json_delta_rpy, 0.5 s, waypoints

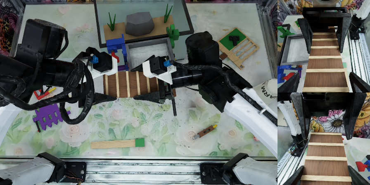R 224 17 299, -9 97 -24, 99 11 8, 72. L 217 86 329, 12 -78 -61, -99 -9 -8, 87. Camera -1 3 844, 34 2 -94, 1 -100 -2

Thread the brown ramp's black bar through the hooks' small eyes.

{"right": {"position": {"x": 3.2, "y": 0.1, "z": -1.2}, "rotation": {"roll": -0.5, "pitch": 0.5, "yaw": -0.7}, "grip": 0.33}, "left": {"position": {"x": -1.7, "y": 0.4, "z": -0.4}, "rotation": {"roll": -0.1, "pitch": 0.6, "yaw": -0.1}, "grip": 0.93}}
